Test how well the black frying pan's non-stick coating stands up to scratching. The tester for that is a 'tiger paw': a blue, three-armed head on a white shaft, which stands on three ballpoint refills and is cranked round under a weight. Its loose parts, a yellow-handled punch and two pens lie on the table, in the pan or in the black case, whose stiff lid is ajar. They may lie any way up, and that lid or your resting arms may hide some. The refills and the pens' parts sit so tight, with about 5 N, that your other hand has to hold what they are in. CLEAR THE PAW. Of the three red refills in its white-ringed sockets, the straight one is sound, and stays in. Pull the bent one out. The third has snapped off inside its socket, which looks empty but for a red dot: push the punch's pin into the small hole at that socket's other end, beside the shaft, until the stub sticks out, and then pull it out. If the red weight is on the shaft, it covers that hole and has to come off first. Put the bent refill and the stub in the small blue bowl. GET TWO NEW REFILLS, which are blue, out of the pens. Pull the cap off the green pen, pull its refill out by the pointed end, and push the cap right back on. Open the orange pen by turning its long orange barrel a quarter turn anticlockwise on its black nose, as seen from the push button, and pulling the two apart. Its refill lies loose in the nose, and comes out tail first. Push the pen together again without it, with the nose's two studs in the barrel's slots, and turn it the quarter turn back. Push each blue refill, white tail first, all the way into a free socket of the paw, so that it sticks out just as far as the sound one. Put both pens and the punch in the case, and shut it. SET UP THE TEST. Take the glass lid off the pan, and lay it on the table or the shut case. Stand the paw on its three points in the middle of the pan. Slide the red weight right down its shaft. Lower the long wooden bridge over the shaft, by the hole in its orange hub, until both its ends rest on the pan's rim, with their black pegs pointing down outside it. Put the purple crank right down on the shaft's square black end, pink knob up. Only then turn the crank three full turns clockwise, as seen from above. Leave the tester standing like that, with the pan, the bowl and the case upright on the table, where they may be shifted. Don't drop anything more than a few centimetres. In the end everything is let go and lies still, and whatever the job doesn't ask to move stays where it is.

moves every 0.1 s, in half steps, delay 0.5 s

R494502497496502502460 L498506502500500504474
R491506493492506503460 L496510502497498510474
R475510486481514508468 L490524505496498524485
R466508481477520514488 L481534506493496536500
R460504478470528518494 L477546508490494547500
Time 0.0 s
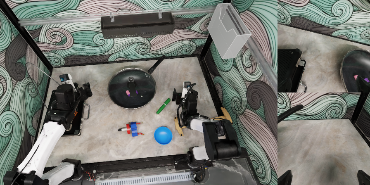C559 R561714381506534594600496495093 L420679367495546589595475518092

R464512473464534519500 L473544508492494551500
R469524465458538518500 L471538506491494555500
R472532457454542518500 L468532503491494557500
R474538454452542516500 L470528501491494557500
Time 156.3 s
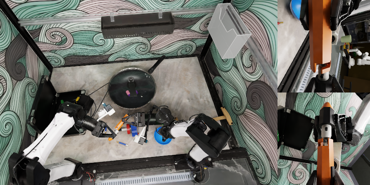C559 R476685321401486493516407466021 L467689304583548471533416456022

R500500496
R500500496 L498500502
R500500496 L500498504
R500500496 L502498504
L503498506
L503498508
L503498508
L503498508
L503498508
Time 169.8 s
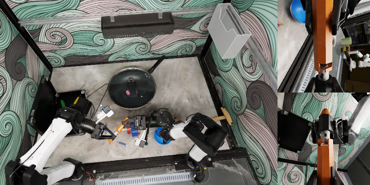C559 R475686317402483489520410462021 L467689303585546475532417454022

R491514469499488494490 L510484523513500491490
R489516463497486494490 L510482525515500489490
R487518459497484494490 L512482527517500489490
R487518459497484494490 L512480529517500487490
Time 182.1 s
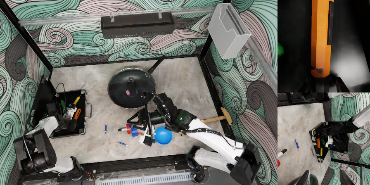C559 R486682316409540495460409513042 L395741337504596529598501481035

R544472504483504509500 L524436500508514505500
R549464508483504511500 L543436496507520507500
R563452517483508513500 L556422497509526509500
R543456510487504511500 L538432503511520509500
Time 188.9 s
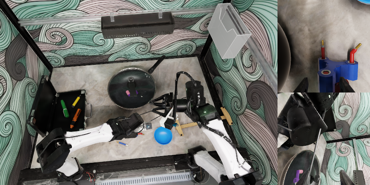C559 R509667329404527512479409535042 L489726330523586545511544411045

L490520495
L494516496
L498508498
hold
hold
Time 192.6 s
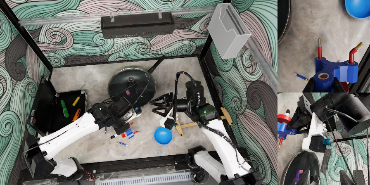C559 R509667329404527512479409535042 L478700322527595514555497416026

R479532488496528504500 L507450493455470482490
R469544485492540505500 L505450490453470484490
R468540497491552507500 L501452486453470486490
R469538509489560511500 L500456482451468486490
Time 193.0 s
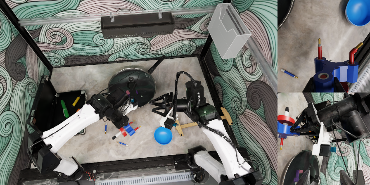C559 R509666330404526514480408534042 L478700325530595500567478429026

R472540520489568511500 L498460480449466488490
R476540526489572513500 L500470482449464486490
R479540528489576513500 L501476484449464486490
R485538533491580513500 L505494488449462482490
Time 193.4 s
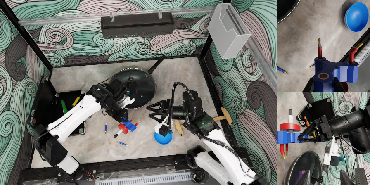C559 R503673322406526524485409538042 L477698328534593487576464446026

R487536533491582515500 L509508491450462478490
R491536531493580515500 L513528493452462476490
R494534528494580518500 L518542500454464472490
R508514529498564518500 L524522498466474475490
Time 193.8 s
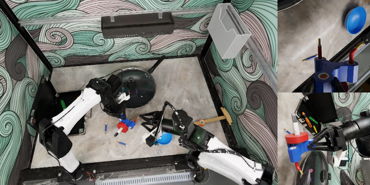C559 R495681318413527542495411546042 L474700330539589476584455469026

R506512523498562520540 L530504499474480474490
R499508516498562524540 L532488499480484474490
R484520503496564520524 L529478490482488474490
R478520496496564522500 L523474486482490480490
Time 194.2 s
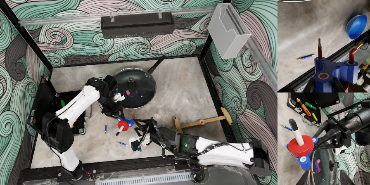C559 R489690317428531562505413549042 L472709332546583468586449491026

R486514499496564524500 L522468482483492483490
R496518502498560520500 L522462480483494483490
R508520503499550514500 L520462480483496483490
R516522501501542508500 L518462477483496485490
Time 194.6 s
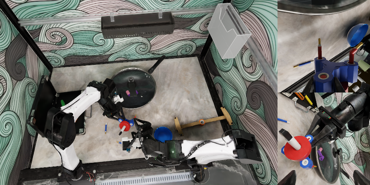C559 R485698317448531579520414547084 L473715335553579468583445500026

R518518500504536504500 L516464479485496487490
R516516499504530502500 L513468483489496487490
R516514499506526501500 L513472489493498489490
R518512500506522499500 L510476495497498492490
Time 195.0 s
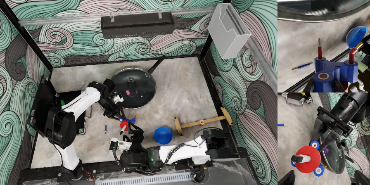C559 R479700315464531588537418544085 L474715335554578468582443502026

R518506500508516497500 L506482499
R514504499508516495500 L504486502
R512504499508516495500 L502490504
R510502499508514495500 L502492504
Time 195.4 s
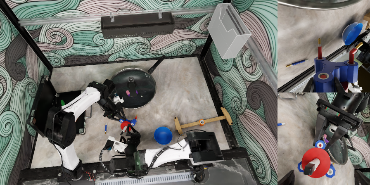C559 R478704315476532592546421540085 L475713332557574464580441507026

R516500499509508493500 L500494502
R520496502511504493500 L500496502
R516494503511502493500
R512494501511500493500
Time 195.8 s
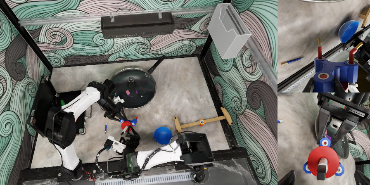C559 R477706314484534593551423537085 L476711332559572463579439509026

R510494501511500493500
R508494501509500493500
R506498503507500493500
R504500502504500494500
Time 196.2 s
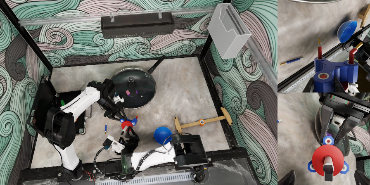C559 R478706314486534593553423536085 L476711332559572464579439508026

hold
hold
hold
hold
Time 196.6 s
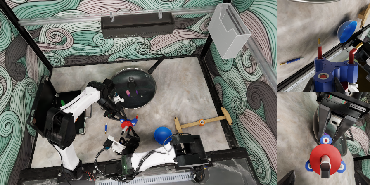C559 R479705314487531594551421533085 L476711332559572464579439508026

hold
R499506506500500500500
R499508512502500502500
R500514526504500504500
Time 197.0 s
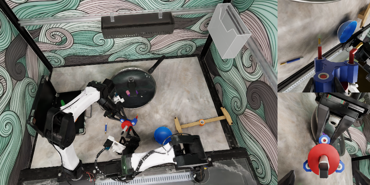C559 R479705314488530595550420532085 L476711332559572464579439508026

R499516534503500506500
R497510538503502508500
R489496535501500512500
R486488527501500514500
R488486525501500512500
R490484523501500512500
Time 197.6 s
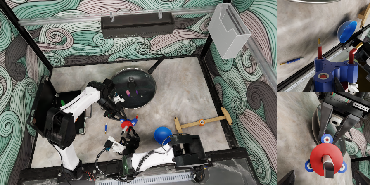C559 R480709316487529595548418531085 L476711332560572464579439508026

R494486524499500510500
R496486522499500510500
R494482522499500512500
R495482516499500512500
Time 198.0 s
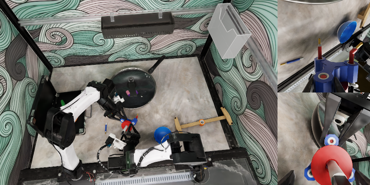C559 R479711320488528595548418530085 L476711332560572464579439508026

R495482512499500512500
R495482508497500512500
R499484508497500510500
R499484506497500510500
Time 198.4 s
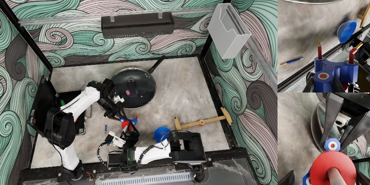C559 R479712323488527596548417529085 L476711332560572464579439508026

R499484506497500510500
R500486504497500510500
R498494502497500506500
hold
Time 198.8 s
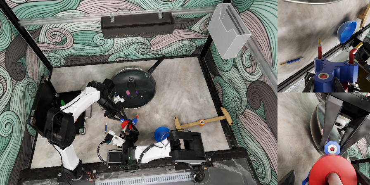C559 R478712324488527596548418529085 L476711332560572464579439508026

R498506500
R498506500
R500506500
R500504500
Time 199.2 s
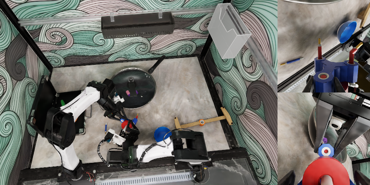C559 R478709324487526596552420529085 L476711332560572464579439508026

hold
hold
R500502500500500500460
R500502500500500500460
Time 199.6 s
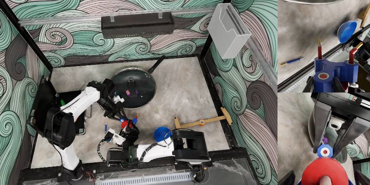C559 R478709324487527595552420530085 L476711332559572464579439508026

R500502500500500500460
R500502500500500500460
R500502500500500500460
R500502500500500500460
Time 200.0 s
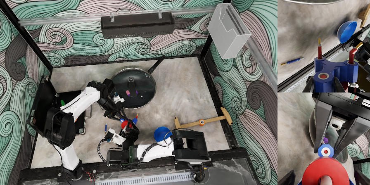C559 R478709324487527595552420530067 L476711332559572464579439508026

hold
hold
hold
hold
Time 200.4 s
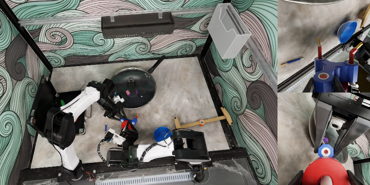C559 R478710324487527595552420530060 L476711332559572464579439508026

hold
R500500500
R500500498 L502500500
R498498498 L502500502
R497496492 L504502504
R495494488 L503504508
R494488481 L507508513
R490484479 L509512517
R486482471 L508516523
R483480464 L510520527
R481476460 L511522533
R481474460 L511520535
R485478469 L509516531
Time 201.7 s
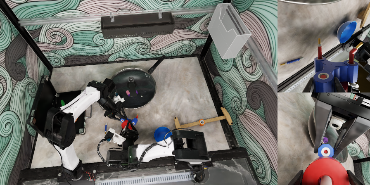C559 R478709324488528595553420530060 L476710332559572464579439507026

R486480473 L510516529
R486482473 L510516527
R486482473 L508518529
R484482471504496500490 L508518529
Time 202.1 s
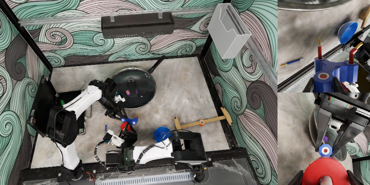C559 R477707321489529595552420530060 L477712334558572462580440507026

R484480471504494502490 L508518529
R483480468504496502490 L507518531
R484482473 L507516531
R484482473 L508516529
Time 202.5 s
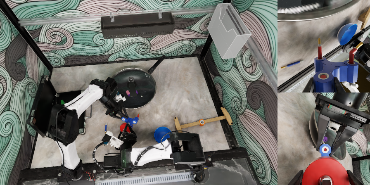C559 R476706319489529595552420530060 L477712335558572462579440507026

R488484477 L506516527
R486484479 L504516524
R486486479504494500490 L504516522
R488488481504494500490 L504514522
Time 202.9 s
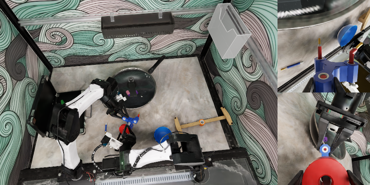C559 R476705317489528595553420530060 L478713337558572462579439507026

R488488481504494502490 L504514522
R488488481504494500490 L504514522
R488488481504494500490 L502512520
R489488485 L499508512
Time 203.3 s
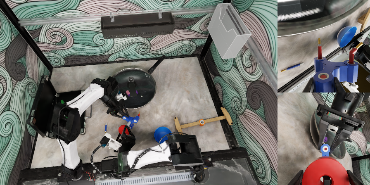C559 R475704317489528595553421530060 L478713337558572462579439507026

R492486497 L496508502
R499480510506504503490 L497510490
R501482510506504503490 L497510486498504504490
R503486510506504503490 L497510488498504504490
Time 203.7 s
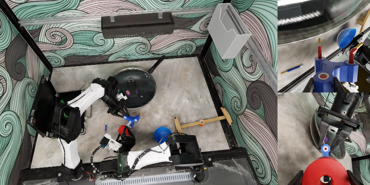C559 R474705314486529595552421532060 L479714340560572465578438507026

R505492510506504501490 L495510488498504504490
R503492508 L493510489
R501492506 L493510489
R500492502 L495508492
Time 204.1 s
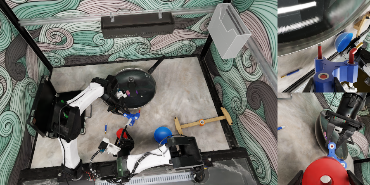C559 R473704312485530594552421533060 L479714341561572466578437508026

R498494500 L494506496
R498496500 L496504498
L498502498
hold
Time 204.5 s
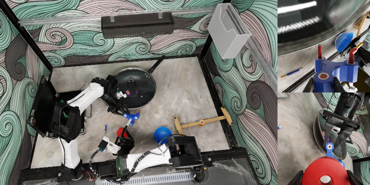C559 R474704313487529595552420531060 L479714341561571466578437508026

hold
hold
hold
hold
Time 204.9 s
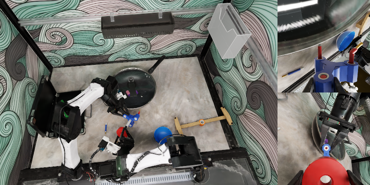C559 R473703313487527595552420530060 L478715340560572465578438507026

L504500500502496498490
L506498501506492495490
L514496503517482487490
L521484510530474478490
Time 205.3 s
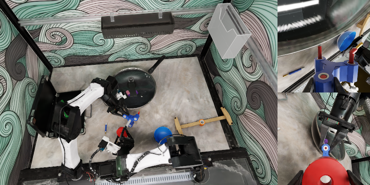C559 R473703313487527595552420530060 L478715340560572465579439507026

R512496501498502500490 L529472513539468471490
R526490504496504500490 L536466523545466464490
R551478508492508501490 L544456530548470460490
R573466512488512503490 L547448532548474458490
R587460514484514503490 L547442534546478460490
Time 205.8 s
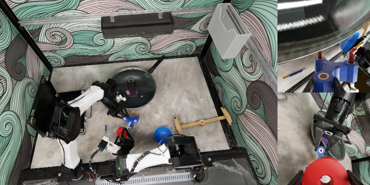C559 R473703313487527595552420530060 L477719337561572468578438510026

R601466519478516502490 L545436532544482458490
R609480519472518500490 L543432532540484455490
R613492522466518497490 L542428530540484453490
R612504524460516497490 L537428531538484449490
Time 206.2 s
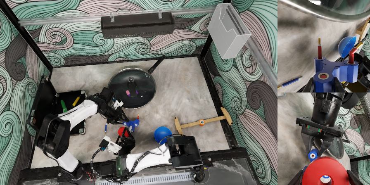C559 R477701314489527596553420529060 L479721332570570487571431513026

R610512526456516496490 L535424533539484445490
R595520520456512496490 L533422537539488447490
R586532521452508496490 L531418539541486445490
R580542523446504497490 L531414539545486442490
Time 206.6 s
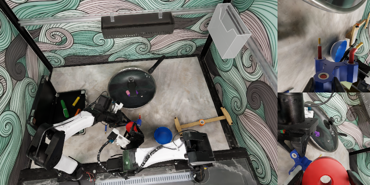C559 R490693318495534594558425530060 L482721331579562501561422511026

R559542513454500498490 L527418534540490449490
R549542516451496504490 L523422532538492457490
R540546522447492509490 L521418534537494461490
R527544514455490510490 L518424528535496467490
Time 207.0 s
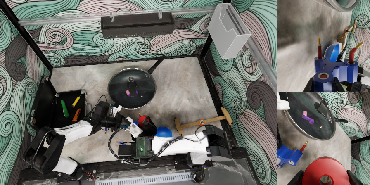C559 R504691324503548588564431535060 L483721331587549512548413510026

R522540522457488514490 L514434523528498474490
R512540527454482520490 L512438519526498480490
R502538524460484523490 L510442519524498482490
R501534534465482529490 L511446517523500484490
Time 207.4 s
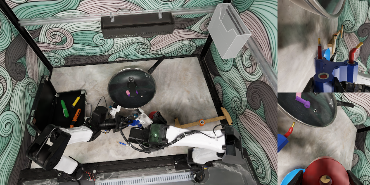C559 R517695331510564576566439543060 L485719333592534520534406506026

R487534537471476538490 L509452515521500486490
R482532545474478542490 L507460513519500490490
R481534553482482545490 L505466510515500491490
R471538556490480547490 L503474508513500493490
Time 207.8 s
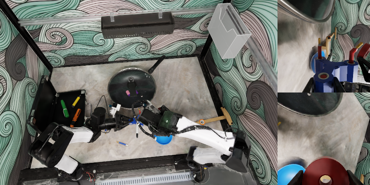C559 R527698339513577563572449548060 L486717334593529523529404503026

R469546562492482549490 L503480506508500495490
R469554562496486548490 L502486504506500497490
R467556561500488548490 L502492502
R465556559504490547490 L500496502
